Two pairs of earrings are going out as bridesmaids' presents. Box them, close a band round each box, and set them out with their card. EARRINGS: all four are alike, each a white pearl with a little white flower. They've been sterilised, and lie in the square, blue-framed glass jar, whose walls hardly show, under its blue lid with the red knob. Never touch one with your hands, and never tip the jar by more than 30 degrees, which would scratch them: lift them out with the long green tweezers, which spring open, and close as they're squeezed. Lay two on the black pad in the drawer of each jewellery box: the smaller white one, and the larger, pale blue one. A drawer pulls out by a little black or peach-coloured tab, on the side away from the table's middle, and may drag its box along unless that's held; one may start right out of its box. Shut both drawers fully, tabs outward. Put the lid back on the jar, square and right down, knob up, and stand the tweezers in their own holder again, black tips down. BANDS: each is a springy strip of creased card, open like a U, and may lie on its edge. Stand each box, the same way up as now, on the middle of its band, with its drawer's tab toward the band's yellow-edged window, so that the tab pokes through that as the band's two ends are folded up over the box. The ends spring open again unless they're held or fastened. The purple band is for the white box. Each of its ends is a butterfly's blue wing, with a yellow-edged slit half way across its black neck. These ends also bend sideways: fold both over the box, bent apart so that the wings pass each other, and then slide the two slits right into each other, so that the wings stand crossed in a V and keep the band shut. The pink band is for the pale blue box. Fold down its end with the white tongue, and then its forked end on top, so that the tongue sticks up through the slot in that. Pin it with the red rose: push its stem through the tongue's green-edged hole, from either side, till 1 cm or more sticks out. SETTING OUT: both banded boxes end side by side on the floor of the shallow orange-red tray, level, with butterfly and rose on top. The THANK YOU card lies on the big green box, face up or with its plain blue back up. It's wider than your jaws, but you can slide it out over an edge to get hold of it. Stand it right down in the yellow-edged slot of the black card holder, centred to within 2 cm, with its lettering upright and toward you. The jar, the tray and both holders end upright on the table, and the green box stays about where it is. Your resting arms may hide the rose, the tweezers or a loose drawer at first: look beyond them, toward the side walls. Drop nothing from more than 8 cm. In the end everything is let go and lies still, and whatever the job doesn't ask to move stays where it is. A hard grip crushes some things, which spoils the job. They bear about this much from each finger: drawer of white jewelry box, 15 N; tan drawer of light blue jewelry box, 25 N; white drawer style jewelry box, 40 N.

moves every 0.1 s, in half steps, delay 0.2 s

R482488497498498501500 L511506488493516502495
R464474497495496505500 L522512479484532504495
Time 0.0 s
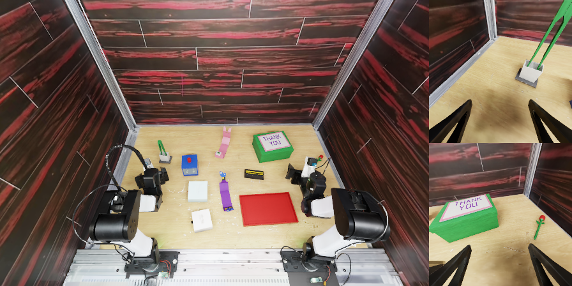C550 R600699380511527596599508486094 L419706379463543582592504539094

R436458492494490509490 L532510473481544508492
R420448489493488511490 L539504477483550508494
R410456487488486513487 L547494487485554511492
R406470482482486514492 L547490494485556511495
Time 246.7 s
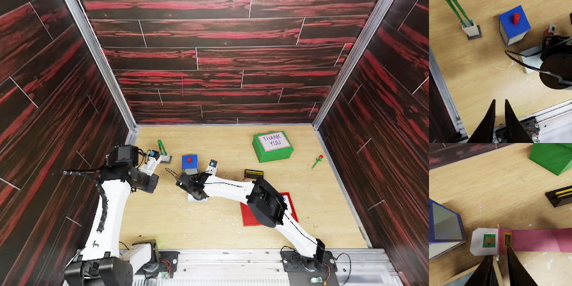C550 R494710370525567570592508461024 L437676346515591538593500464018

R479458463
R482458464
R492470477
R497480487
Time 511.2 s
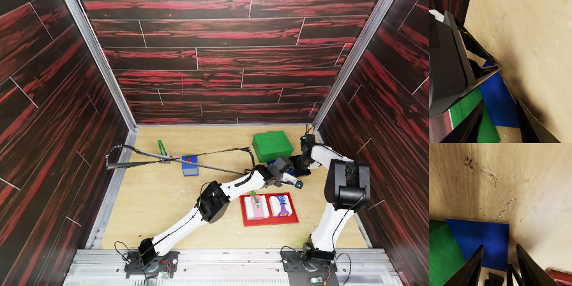C550 R598717381495598518516519403054 L585715378557568546465570438055

R506460502511500499500
R506460502511500499500
R506460500509500498500
R506460500509500498500
R506466500509500498500
R506474500
R505476497
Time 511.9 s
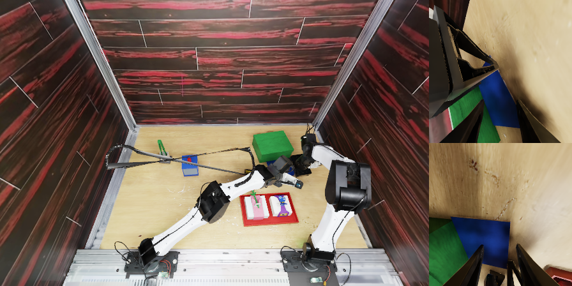C550 R598715381495598520516521403054 L585715378557568546465570438055

R505476497
R505476497
R505476497
R505476497
R505476497
R505476497
R505480497
R503490497
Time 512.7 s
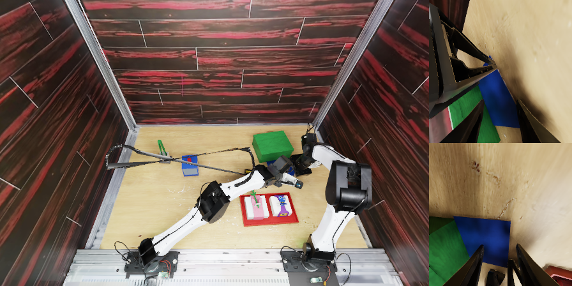C550 R598713382496597522516522404054 L585715378557568546465570438055

R501502496
R499506496
R499506496
R501506496
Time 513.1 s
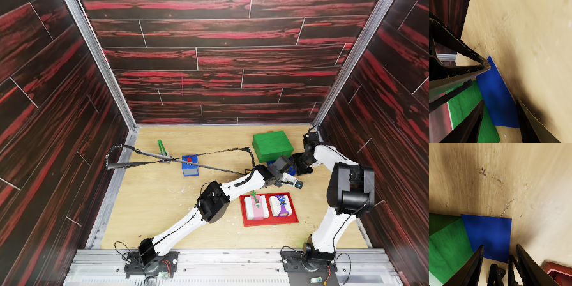C550 R599712381496597523516523404054 L585715378557568546465570438055

R501506496
R501504498
R501504498
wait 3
R499512502
R500526506
R499534510
R499532510
R500530508
R498524506
R498522506
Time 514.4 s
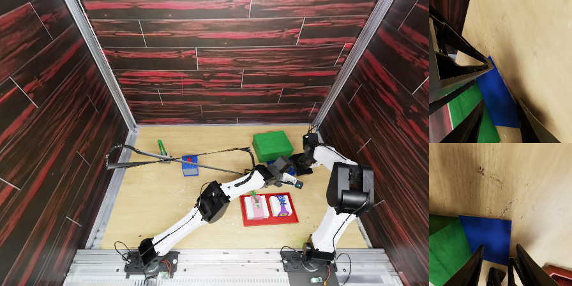C550 R599713382496597524516524404054 L585715378557568546465570438055

R498522506
R499522504
R499522504
R499522504
R499522504
R499522504
R499518504
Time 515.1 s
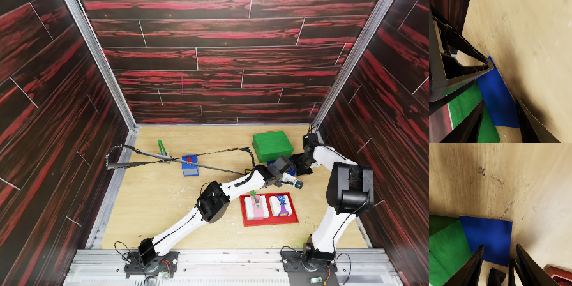C550 R599714382496597524516524404054 L585715378557568546465570438055

R499508504
hold
hold
hold
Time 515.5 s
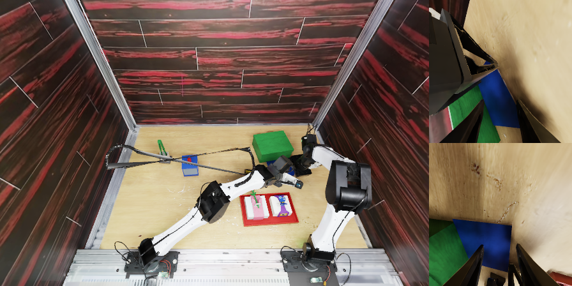C550 R599716382496597522516523404054 L585715378557568546465570438055

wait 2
R499504502
R499508502
R499514502
R500518500
R499520498
R499520496
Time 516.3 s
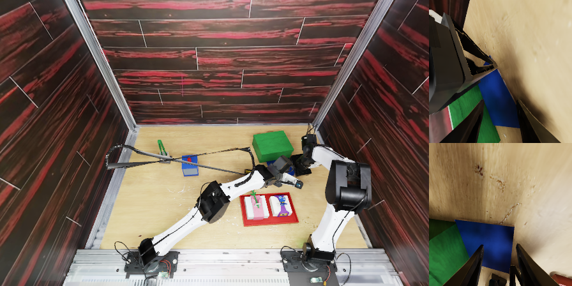C550 R599717383496597524516524404054 L585715378557568546465570438055

R499518496
R499516496
R499512496
R499512496
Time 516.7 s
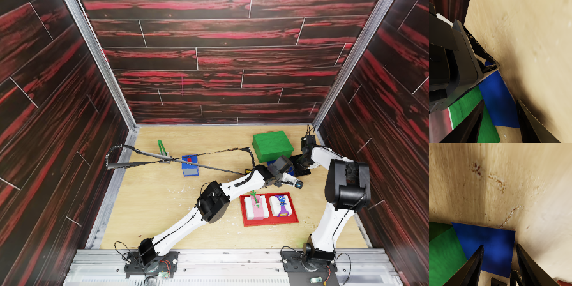C550 R599718384496597524516524404054 L585715378557568546465570438055

R499512496
R499512496
R499512496
R499512496
R499512496
R499512496
R499512496
R499512496
R499510496
R499512496
R499512496
R498512499 L501500498
R498512506 L501500496
R497512510 L502500494
R496512514 L502500492
R497512520 L503500490
R494510521 L501502488
R492508521 L499502487
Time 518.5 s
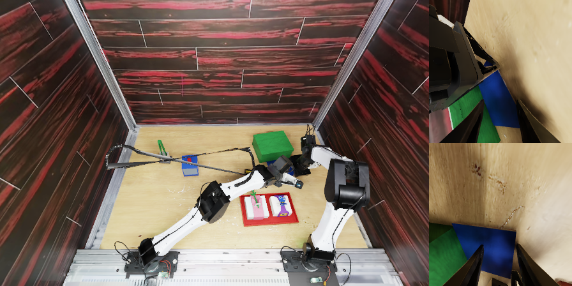C550 R599718385496597523515523404054 L585715378558568546466571438055

R493506519 L497502487
R493506519 L497502489
R492504521 L497502487
R492504521 L497502487
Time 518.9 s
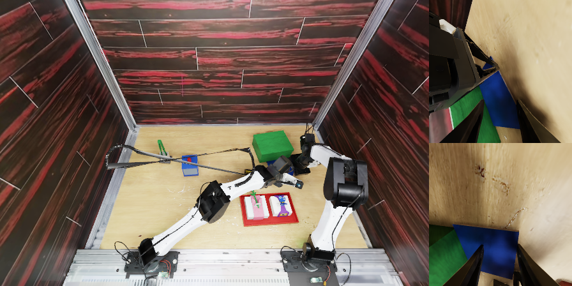C550 R599719385497598521515521403054 L586715378558567546466571439055

R492504521 L497502487
R492504521 L497502487
R492504521 L497502487
R492504521 L497502487
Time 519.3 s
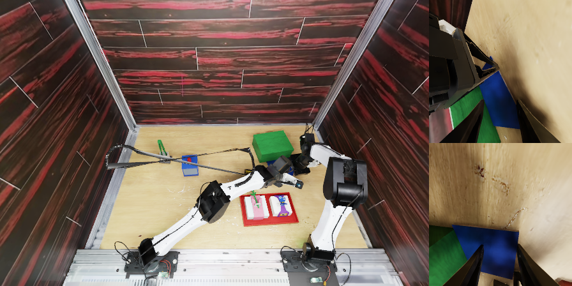C550 R599719385497598521515521403054 L586715378558567546466571439055

R492504521 L497502487
R492504521 L497502489
R492504521 L497502487
R493504519 L497502487
R492504521 L497502487
R492504521 L497502487
R492504521 L497502487
R492504521 L497502487
R493500525512498503500 L497502487
R494494530518496503500 L497502487
R493492533520496503500 L497502487
R492488539522496502500 L497502487
R494486540520496503500 L497502487
R494484538520496503500 L497502487
R494480538520496503500 L497502487
R494476538520496503500 L497502487
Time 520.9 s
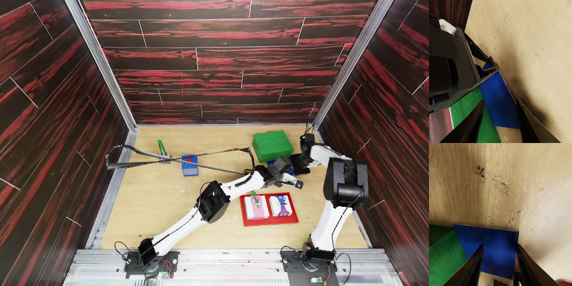C550 R599718385497598522515522404054 L586715378558567546466571439055

R494472538520496503500 L497502487
R494470538518496503500 L497502487
R494466538518496503500 L497502487
R494460538518496503500 L497502487
R494456538518496503500 L496504491
R494452538518496503500 L495504495
R494446538518496503500 L493504502499500502500
R494442538518496503500 L491504510
R494438538518496503500 L489504520502500501500
R494436540518496503500 L485502527
R492436539518496503500 L482502537504500499500
R492442531514498502500 L480502544505498497500
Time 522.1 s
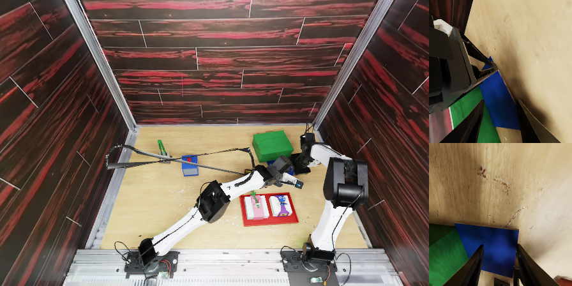C550 R599717386496597523515523404054 L586715378559567545466571439055

R492452516510498503500 L478502552507496498500
R491456512508498502500 L475502557509494498500
R489458510508498502500 L474500559511492499500
R489458510508498502500 L471502563510490501500
